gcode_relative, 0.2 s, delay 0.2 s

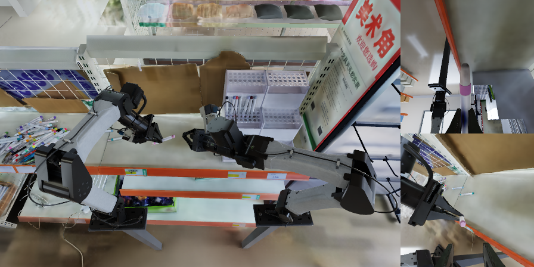R 208 31 256, 54 71 -45, 36 -68 -64, 34. L 236 144 189, -6 -54 -84, 99 -13 1, 9. Camera -195 -2 888, 54 0 -84, -2 -100 -1

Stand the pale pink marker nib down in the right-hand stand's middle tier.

T1 G91 G1 X10.4 Y15.1 Z-10.0 A0.0 B0.0 C0.0 S34.5
T2 G91 G1 X0.8 Y-0.3 Z0.2 A0.0 B-0.1 C0.1 S0.0
